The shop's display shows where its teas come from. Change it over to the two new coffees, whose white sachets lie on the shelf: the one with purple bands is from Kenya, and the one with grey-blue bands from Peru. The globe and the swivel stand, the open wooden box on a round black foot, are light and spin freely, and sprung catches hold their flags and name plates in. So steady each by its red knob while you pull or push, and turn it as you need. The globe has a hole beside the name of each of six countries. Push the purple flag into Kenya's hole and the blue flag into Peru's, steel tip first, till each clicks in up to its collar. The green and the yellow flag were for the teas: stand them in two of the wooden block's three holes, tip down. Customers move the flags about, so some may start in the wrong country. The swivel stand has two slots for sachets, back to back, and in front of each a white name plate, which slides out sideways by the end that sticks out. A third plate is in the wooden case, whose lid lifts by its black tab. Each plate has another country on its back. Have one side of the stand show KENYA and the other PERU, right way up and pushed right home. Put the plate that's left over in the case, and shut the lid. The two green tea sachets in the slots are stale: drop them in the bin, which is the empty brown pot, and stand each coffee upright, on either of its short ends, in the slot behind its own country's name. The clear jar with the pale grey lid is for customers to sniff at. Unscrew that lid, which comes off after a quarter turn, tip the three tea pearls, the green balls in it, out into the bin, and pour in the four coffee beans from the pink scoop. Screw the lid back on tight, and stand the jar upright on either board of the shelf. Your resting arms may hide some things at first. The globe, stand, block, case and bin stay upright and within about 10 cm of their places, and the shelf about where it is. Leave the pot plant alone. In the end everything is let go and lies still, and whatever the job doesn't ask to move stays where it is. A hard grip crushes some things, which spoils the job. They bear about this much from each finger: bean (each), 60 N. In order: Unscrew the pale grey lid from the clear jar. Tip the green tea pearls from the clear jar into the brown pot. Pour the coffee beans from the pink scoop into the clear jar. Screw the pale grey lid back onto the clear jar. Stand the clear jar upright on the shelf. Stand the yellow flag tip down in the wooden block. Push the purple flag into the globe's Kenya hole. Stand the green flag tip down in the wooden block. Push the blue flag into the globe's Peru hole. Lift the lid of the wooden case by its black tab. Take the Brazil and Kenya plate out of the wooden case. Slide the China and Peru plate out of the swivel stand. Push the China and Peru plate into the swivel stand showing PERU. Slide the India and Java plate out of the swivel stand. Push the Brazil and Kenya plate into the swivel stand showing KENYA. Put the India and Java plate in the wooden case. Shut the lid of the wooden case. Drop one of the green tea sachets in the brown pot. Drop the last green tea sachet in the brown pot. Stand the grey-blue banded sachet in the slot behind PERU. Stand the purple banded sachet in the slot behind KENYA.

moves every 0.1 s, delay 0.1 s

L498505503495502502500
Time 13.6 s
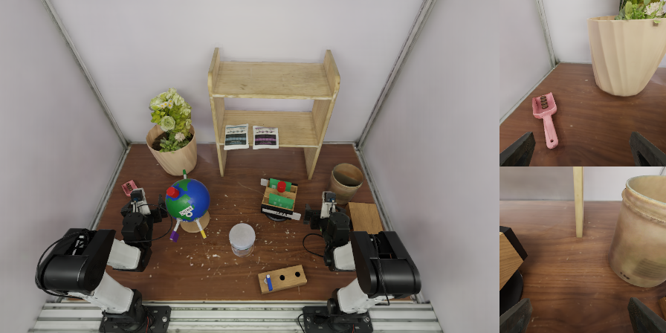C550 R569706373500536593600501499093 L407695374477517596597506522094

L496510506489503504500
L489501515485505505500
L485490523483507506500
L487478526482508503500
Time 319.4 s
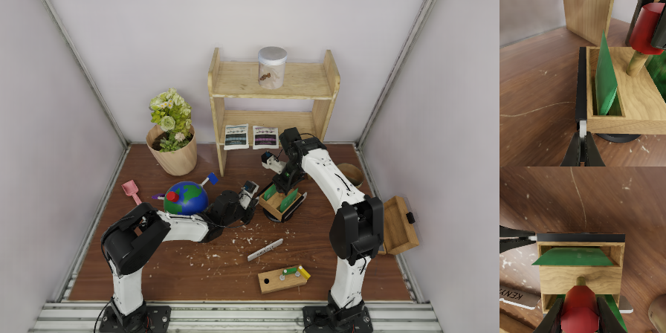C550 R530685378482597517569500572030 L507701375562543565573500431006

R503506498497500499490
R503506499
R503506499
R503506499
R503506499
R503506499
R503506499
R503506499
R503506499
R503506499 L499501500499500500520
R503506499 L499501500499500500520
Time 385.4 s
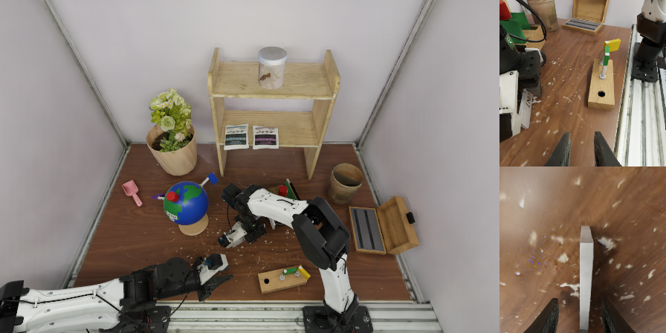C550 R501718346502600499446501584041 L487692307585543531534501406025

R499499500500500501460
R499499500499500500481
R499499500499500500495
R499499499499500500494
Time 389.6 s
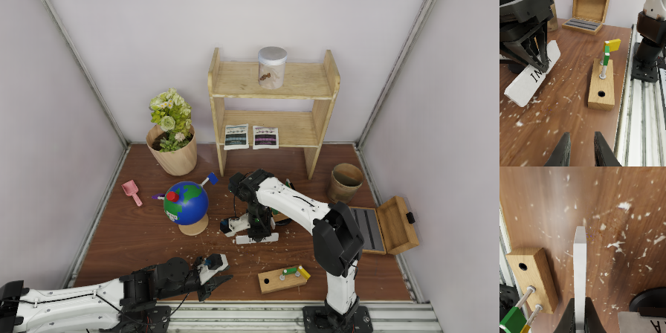C550 R510697334502598479494521598006 L487692307585543531534501406025

R532483491492518495494
R534487491493517495494
R537489492494518495494
R535490493494516496494
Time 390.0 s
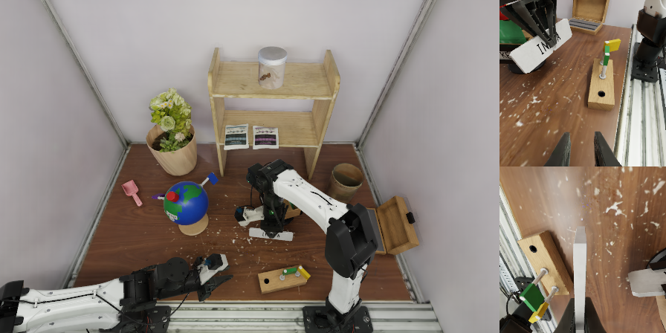C550 R520691334500597475515525596006 L487692307585543531534501406025

R539490498496518496494
R540493499498518496494
R536495498498516496494
R539496499499517496494
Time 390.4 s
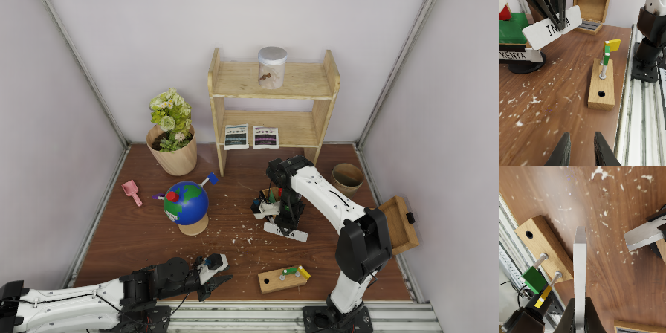C550 R532688336496596473533526591006 L487692307585543531534501406025

R541497500501518496494
R538499499500516495494
R540501502502517494494
R541503504503518494494
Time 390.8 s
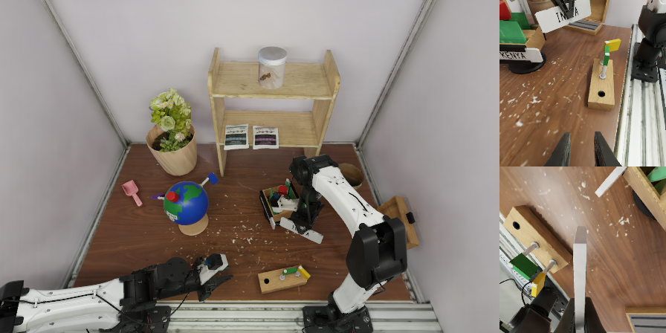C550 R544687336493597476550525583006 L487692307585543531534501406025

R533504503502515495494
R537505507504517494494
R538506509505518494494
R531506507504515495494
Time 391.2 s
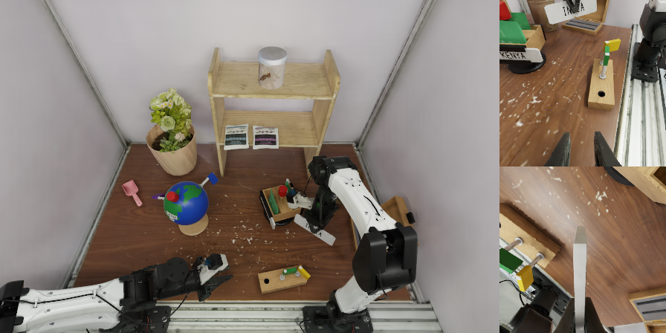C550 R554687337491597479565521573006 L487692307585543531534501406025

R536507508504517494494
R538508509505518494494
R531508507503515495494
R535508508504517494494
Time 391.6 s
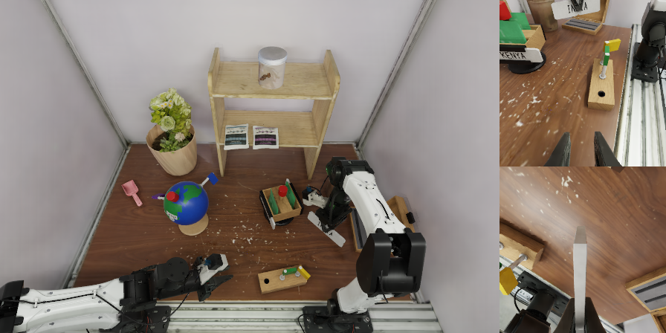C550 R565689339491598484578517560006 L487692307585543531534501406025

R537509510505518494494
R530508508504515494494
R536509509505518494494
R538510510505519494494
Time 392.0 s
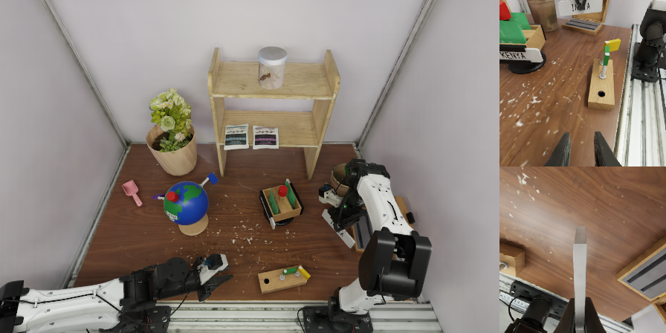C550 R575691340491599489588513545006 L487692307585543531534501406025

R531509508504515495494
R536510509505517494494
R538512511505519494494
R531511509504516495494
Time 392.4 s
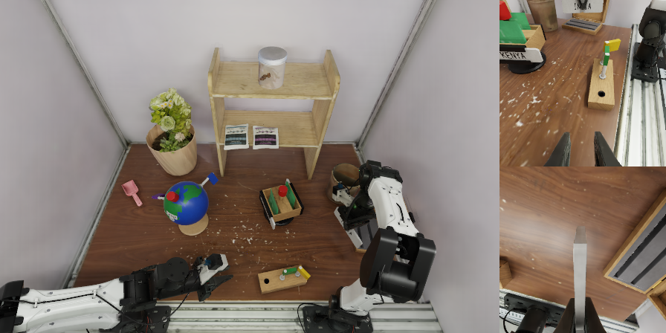C550 R584693342493600495595508530006 L487692307585543531534501406025

R537513511504518495494
R539516512504518495494
R534516511503516496494
R538519512504517495494
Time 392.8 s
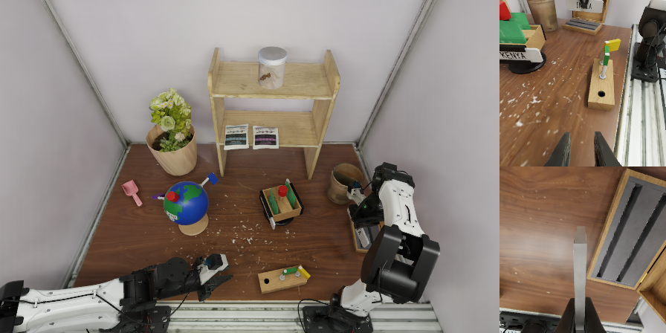C550 R594695344495600502599504513006 L487692307585543531534501406025

R539519514504516495494
R540520514504516495494
R537522515503513495494
R531520516503509495494
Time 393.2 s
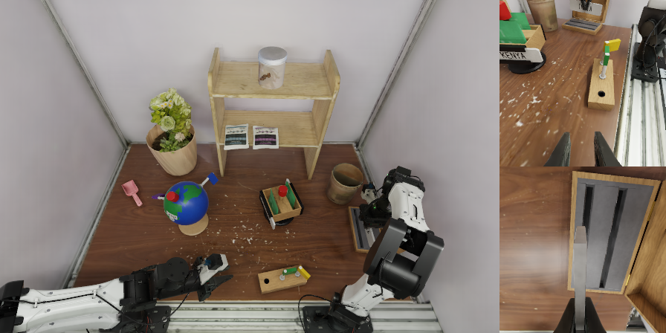C550 R604699347498600506600502497006 L487692307585543531534501406025

R526519516502506495494
R523517513502505495494
R521515511501505495494
R519513510501504495494
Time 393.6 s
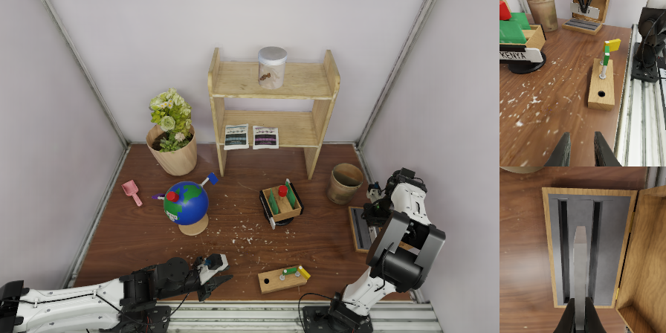C550 R610703350501600509600500492006 L487692307585543531534501406025

R516512507500504496494
R512513505499502497494
R510513504498501498494
R508515504497500498494
